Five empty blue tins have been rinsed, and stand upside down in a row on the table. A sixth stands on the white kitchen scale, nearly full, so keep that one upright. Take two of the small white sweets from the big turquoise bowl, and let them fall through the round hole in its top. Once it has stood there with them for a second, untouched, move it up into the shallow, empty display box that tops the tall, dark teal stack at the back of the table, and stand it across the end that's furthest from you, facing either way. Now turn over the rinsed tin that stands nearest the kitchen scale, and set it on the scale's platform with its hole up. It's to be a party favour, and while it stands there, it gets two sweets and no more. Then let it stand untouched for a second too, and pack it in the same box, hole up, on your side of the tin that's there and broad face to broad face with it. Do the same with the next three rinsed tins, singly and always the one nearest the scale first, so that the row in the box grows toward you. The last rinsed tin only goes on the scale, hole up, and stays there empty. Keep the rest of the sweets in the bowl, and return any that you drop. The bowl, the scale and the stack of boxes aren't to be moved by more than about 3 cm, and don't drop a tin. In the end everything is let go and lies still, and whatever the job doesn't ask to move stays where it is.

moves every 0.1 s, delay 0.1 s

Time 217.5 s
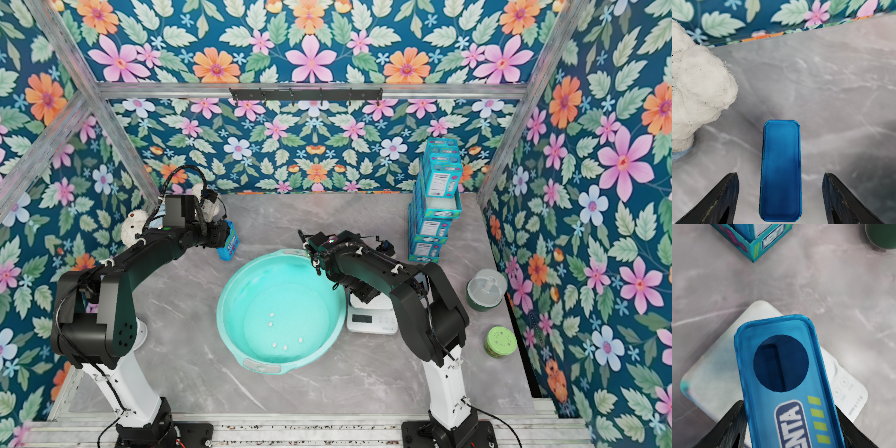C550 R525705366550582526557491419054 L417696407517571568597500476060

R489473514511501506500
R484462510510499505500
R481456503507497504500
R469448498506492504500
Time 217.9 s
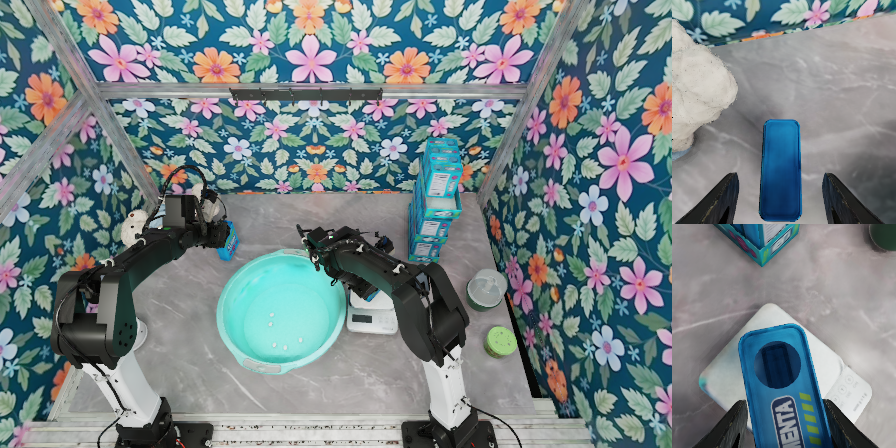C550 R523701368549583528558494419054 L417696407517571568597500476060

R459446493504487505500
R453455489502484504500
R454466488500482503500
R458477488499483502500
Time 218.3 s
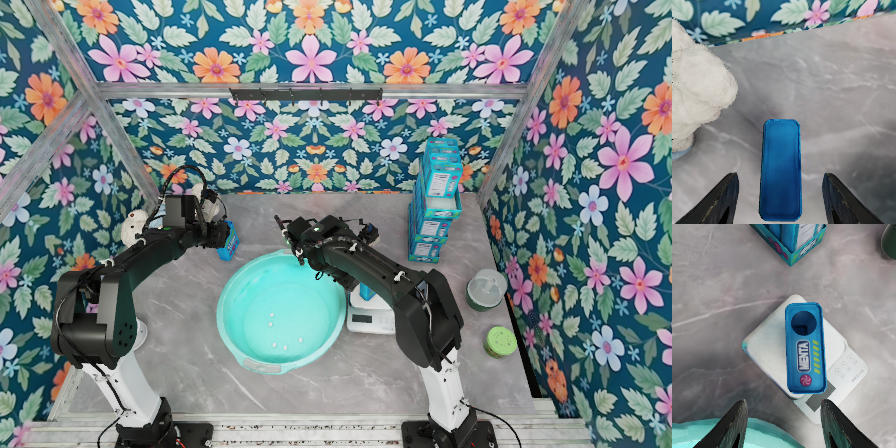C550 R511687367541584536568499426054 L417696407517571568597500476060

R457488490498482501500
R453494491497482501500
R452496492498482502500
R450499492498481503500
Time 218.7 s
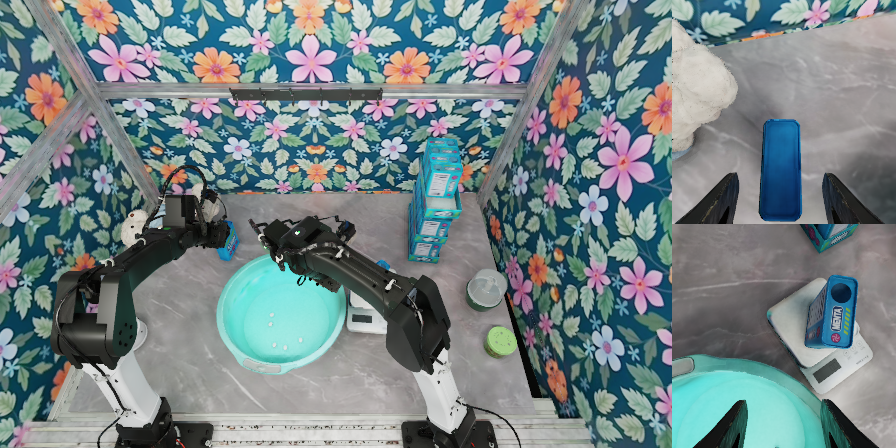C550 R498683363533586539580496440054 L417696407517571568597500476060

R451502492498481503500
R450504493499481503500
R450509493499481504478
R449513492499481504478
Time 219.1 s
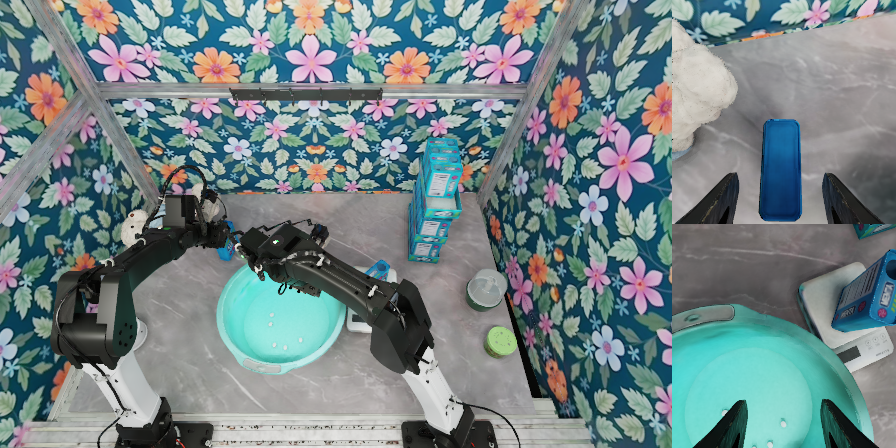C550 R484686359525588540591493458044 L417696407517571568597500476060

R449514494500481506488
R448517495500481507500
R448520494500481508500
R450522494501481508500
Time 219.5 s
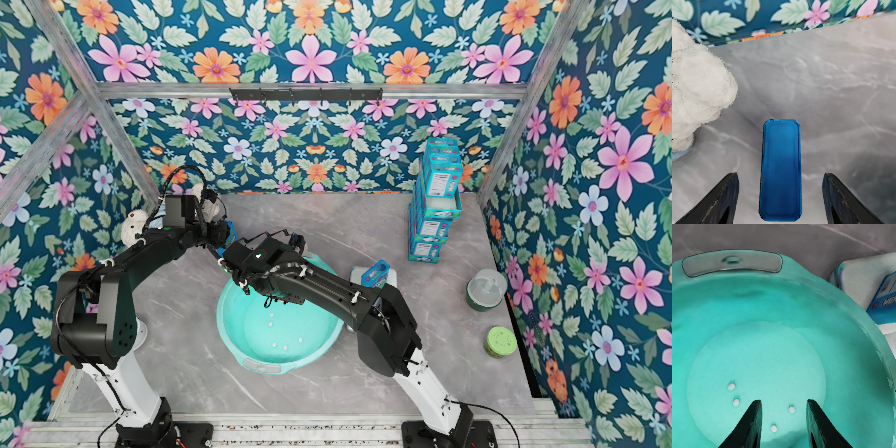C550 R474692356519590539596492473033 L417696407517571568597500476060

R454528493500481507500
R457534491500480507500
R459535491500481507500
R462537492500481508500
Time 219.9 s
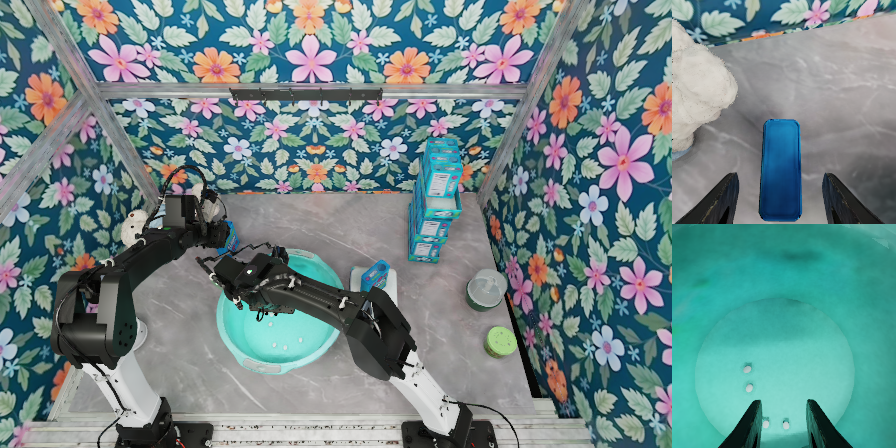C550 R466701352511592538599492491033 L417696407517571568597500476060

R464534493501483509500
R468531494502485509500
R470519497503488510500
R471514500503491510500
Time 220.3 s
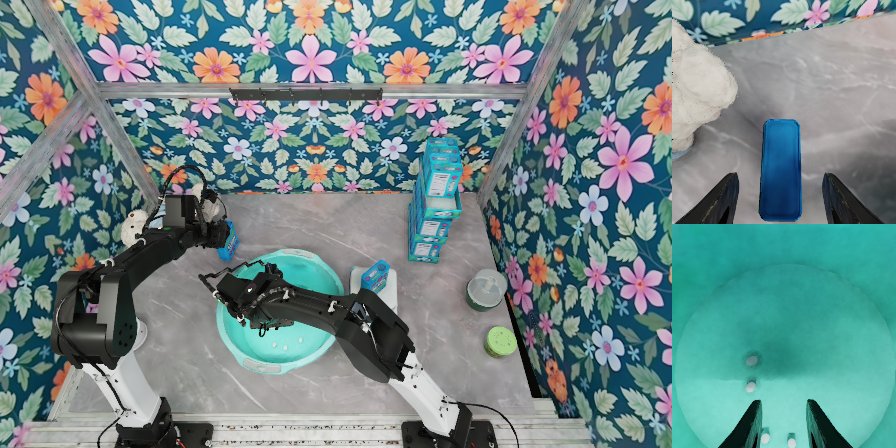C550 R463714349505594535599492507033 L417696407517571568597500476060

R473511501504493510500
R477511501504494509500
R480511499503495507500
R480508499503495507500
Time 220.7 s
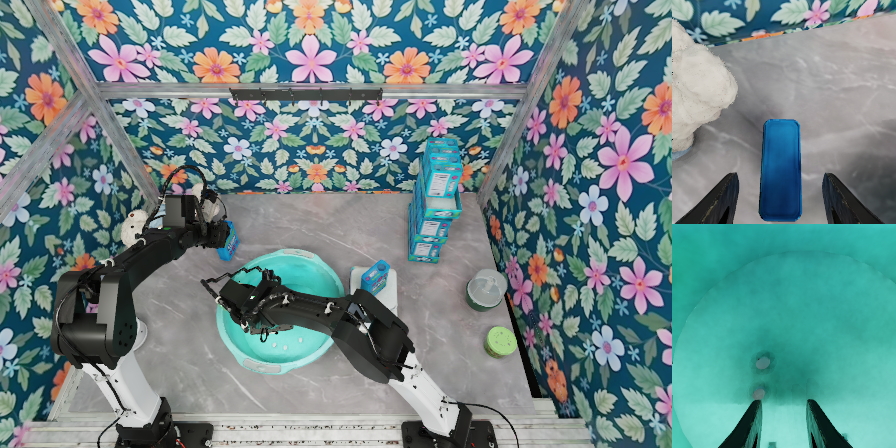C550 R461719348501594535599495513033 L417696407517571568597500476060

R479506500503496507500
R481508500503497506500
R483508500503498506500
R484509500503498506500
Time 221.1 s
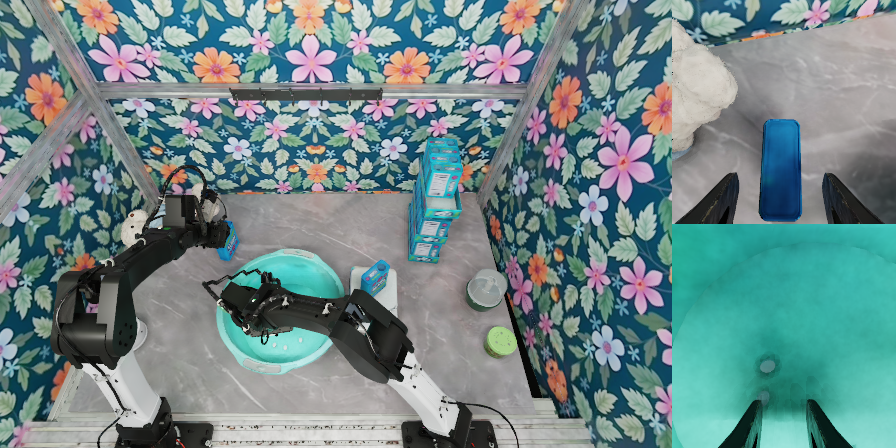C550 R460722348498594535599496515033 L417696407517571568597500476060

R484506500503498506500
R485504499503498505500
R485504499503498505500
R486504499503499505500
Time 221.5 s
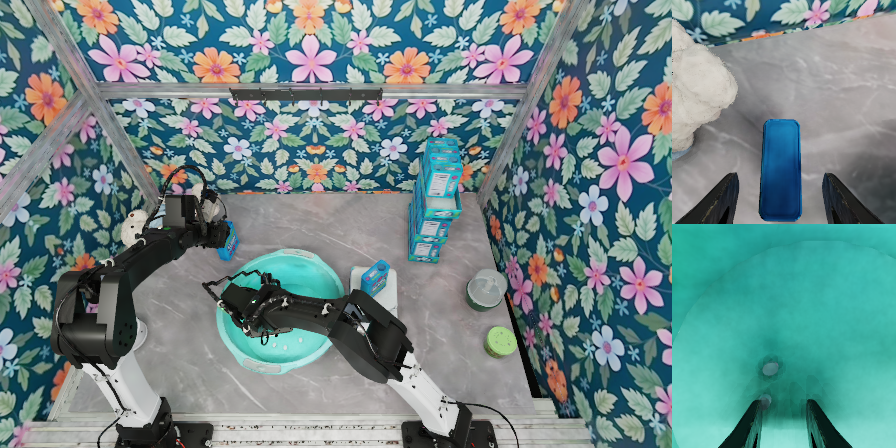C550 R459722348497594535599497516033 L417696407517571568597500476060

R487504500502499504500
R488504500502499504500
R490503500502499504500
R492502500501500503500
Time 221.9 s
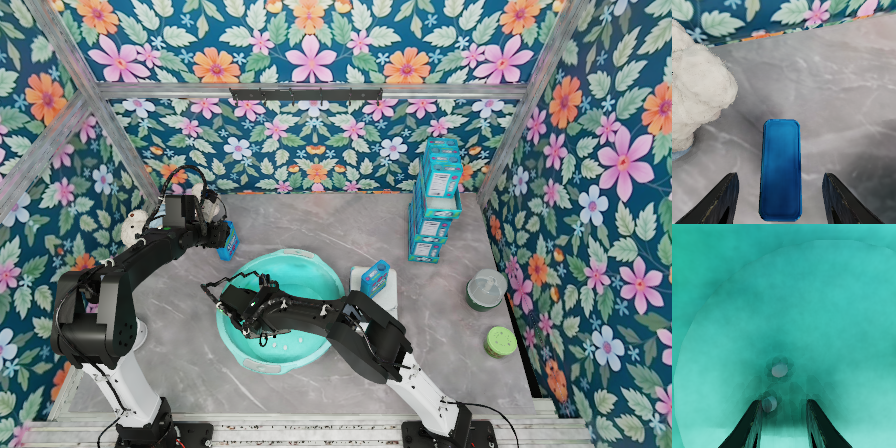C550 R457723348496593536599498516033 L417696407517571568597500476060

R494499500
R496499500
R498499500
hold
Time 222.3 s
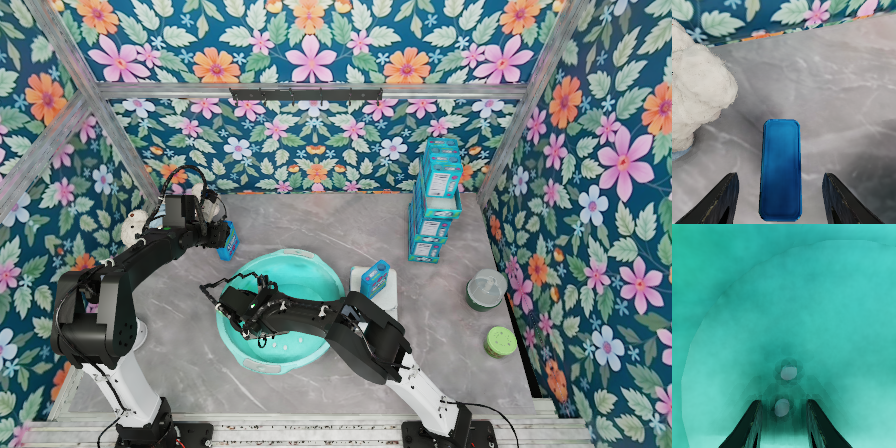C550 R456724348494593537599500517033 L417696407517571568597500476060

hold
hold
R499499500500500500473
R499499500500500500473
R500499500500500500488
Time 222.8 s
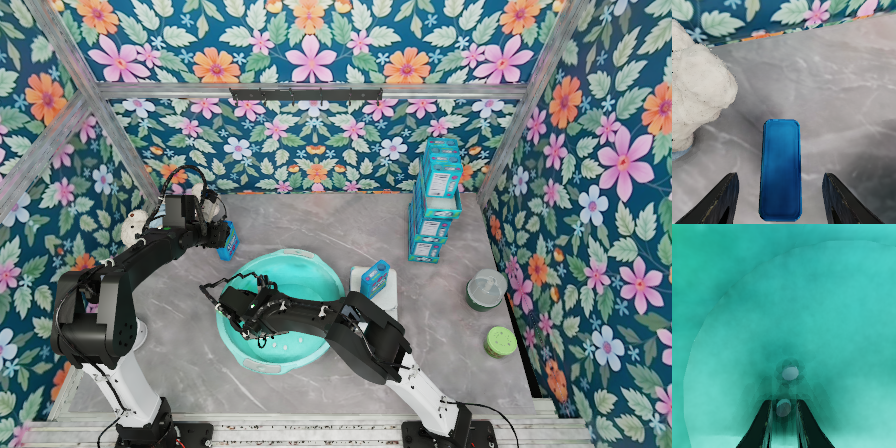C550 R455724348493593537599501517012 L417696407517571568597500476060

hold
R503494502
R505489504501500500500
R512475506503500500500
R519460508504499501500
R532444512506497501500
R541428518508497503500
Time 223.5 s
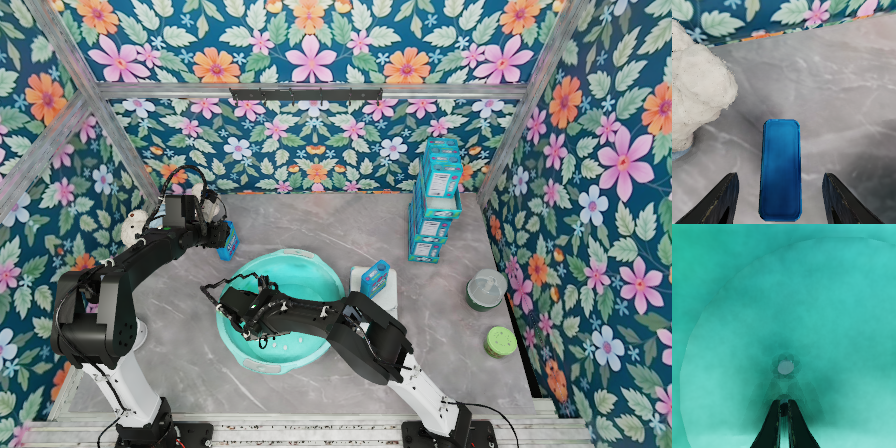C550 R459721347494593536598499519007 L417696407517571568597500476060

R532439518508498503500
R536443519508497502500
R543450518508496500500
R556450519508495499500
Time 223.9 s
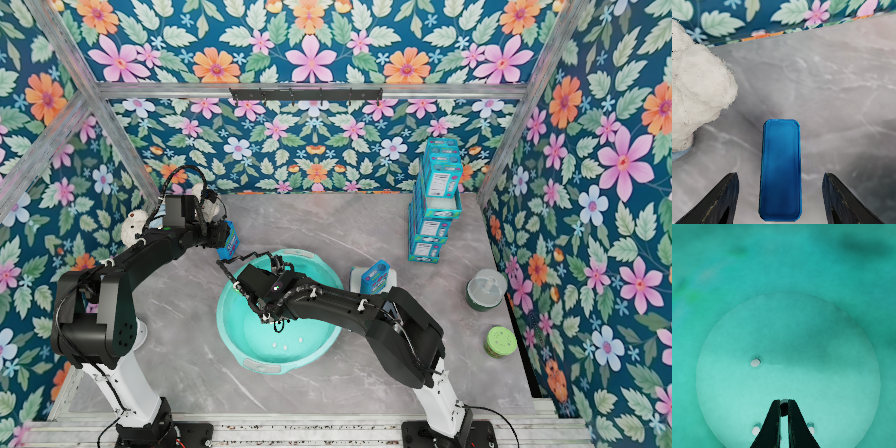C550 R467705352489590541598503520007 L417696407517571568597500476060

R561442523509495501500
R555445522510495502500
R547455517508494502500
R541466513507493500500
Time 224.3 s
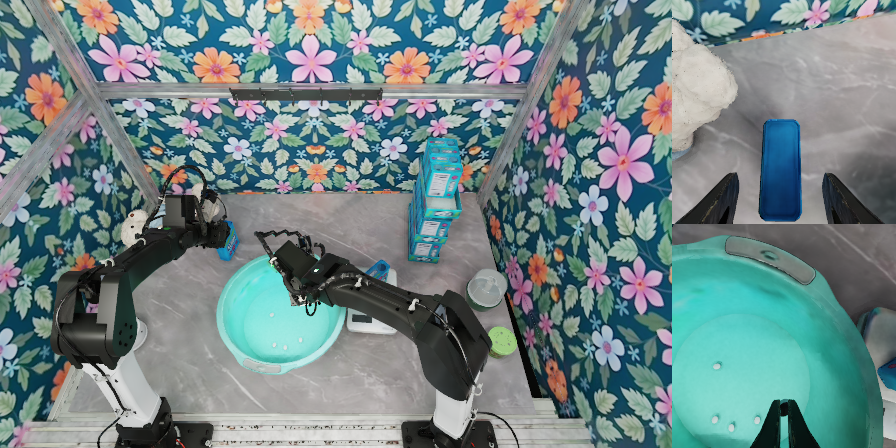C550 R485691358488587547598502521007 L417696407517571568597500476060

R529477509505494500500
R530477509505494501500
R532475510506495502500
R540472513507495503500
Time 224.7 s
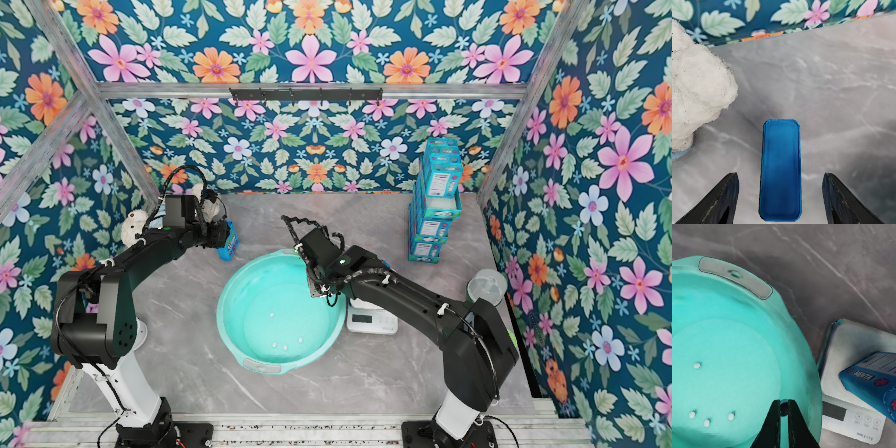C550 R495687362488587548597500525007 L417696407517571568597500476060

R530473512507496503500
R529475512508495503500
R530480513508494503500
R538481514508494503500
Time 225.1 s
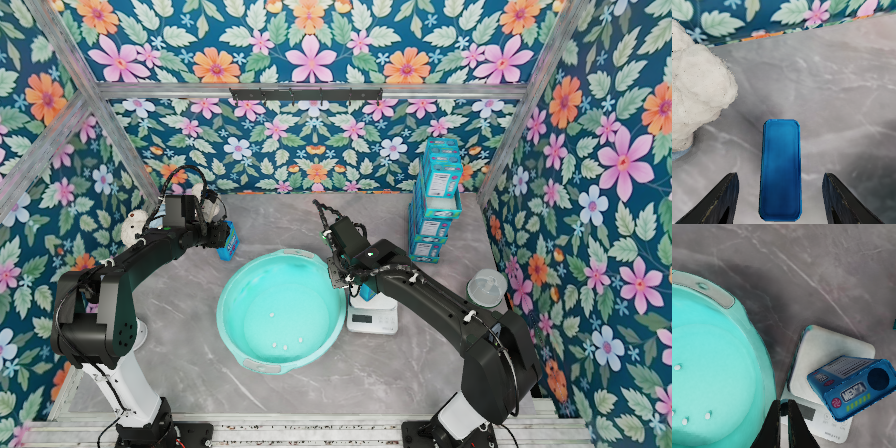C550 R506683365487585550597500526007 L417696407517571568597500476060

R530480513508495503500
R527482513509494504500
R526488513509493504500
R529492512509494503500
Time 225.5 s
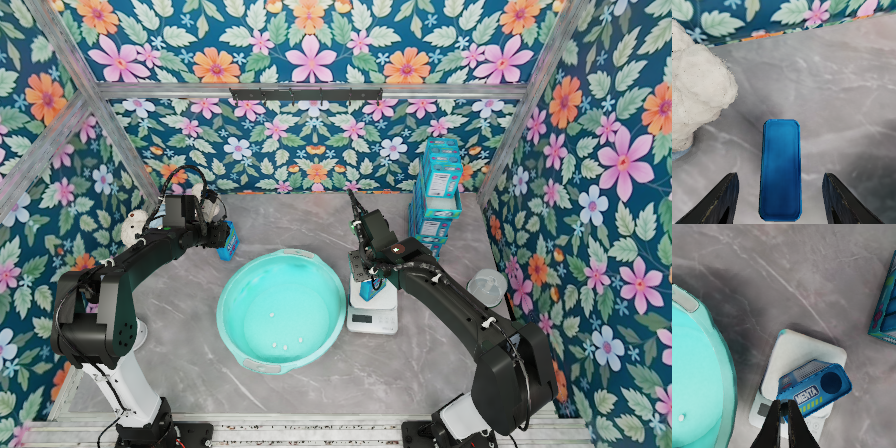C550 R518682369485584552596500527007 L417696407517571568597500476060

R522489512509495503500
R512489510509494503500
R507491509509494503500
R509495508509496503500
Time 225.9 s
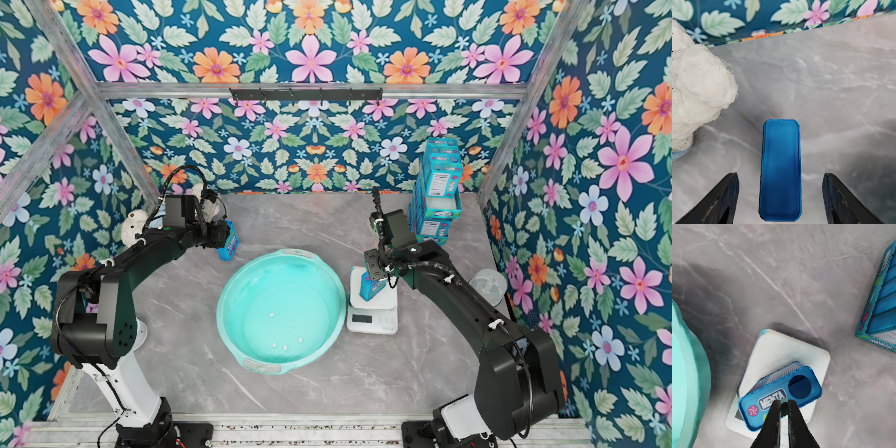C550 R525685371484584553596500529007 L417696407517571568597500476060

R509494507509497503500
R507491507509497503500
R504486507509497503500
R502486507509497503500
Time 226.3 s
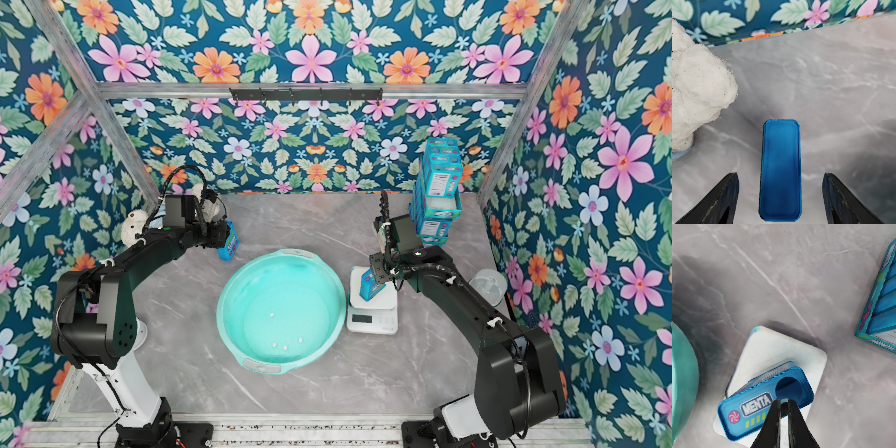C550 R528689372483583552595500531007 L417696407517571568597500476060

R502489506509498502500
R502492505508498502500
R502492504507499502500
R502488505508499502500
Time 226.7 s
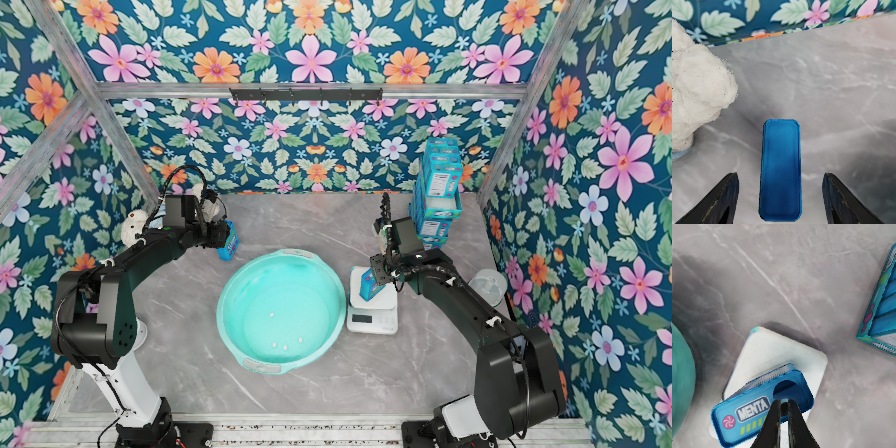C550 R528690372482583553595500532007 L417696407517571568597500476060

R502486505508499502500
R502486505507499502500
R502485505507499502500
R502485505507500502500
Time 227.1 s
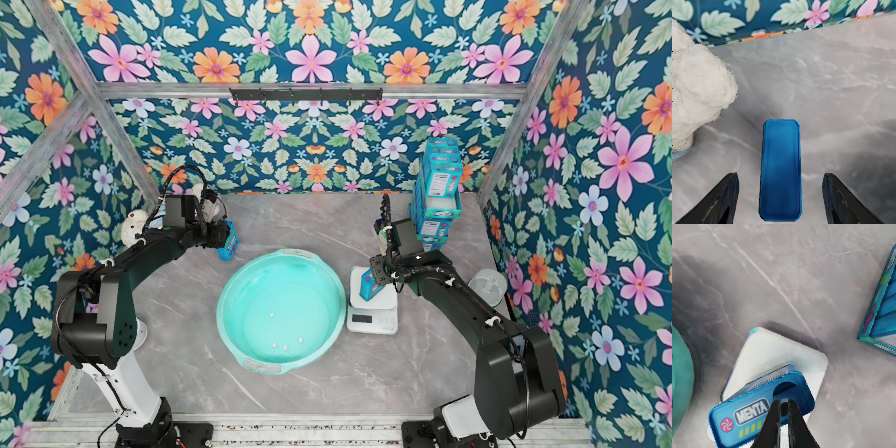C550 R528691372482582554595500532007 L417696407517571568597500476060

R502485504507500502500
R502486503506500502500
R501490502504499501500
R500496502
